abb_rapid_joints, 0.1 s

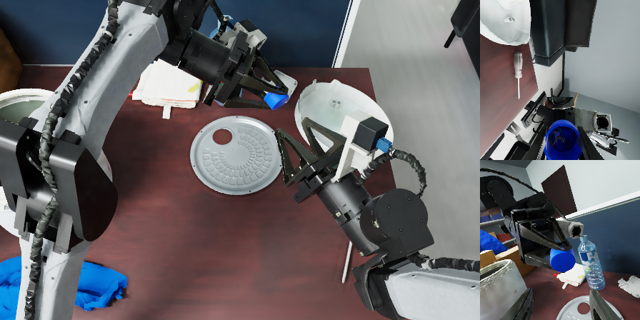R joints 23 84 18 78 -11 22, 339 -82 228, 81 55 20, 58 -74 -33, 55. L joints -21 134 140 -83 66 -20, 388 -52 247, -24 -88 -40, 1 -41 91, 31. Camera -5 2 700, 53 -1 -85, 0 -100 1
T_ROB_R: MoveAbsJ [22.6,84.3,17.9,78.3,-11.0,21.9], vmax, fine, tool0;
T_ROB_R: g_MoveTo 54.8;
T_ROB_L: MoveAbsJ [-20.7,134.2,139.5,-82.9,66.0,-20.1], vmax, fine, tool0;
T_ROB_L: g_MoveTo 30.7;

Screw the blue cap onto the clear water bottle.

T_ROB_R: MoveAbsJ [21.7,88.0,23.3,77.8,-12.6,21.7], vmax, fine, tool0;
T_ROB_R: g_MoveTo 53.9;
T_ROB_L: MoveAbsJ [-20.7,134.3,139.6,-83.2,65.8,-19.8], vmax, fine, tool0;
T_ROB_L: g_MoveTo 19.8;
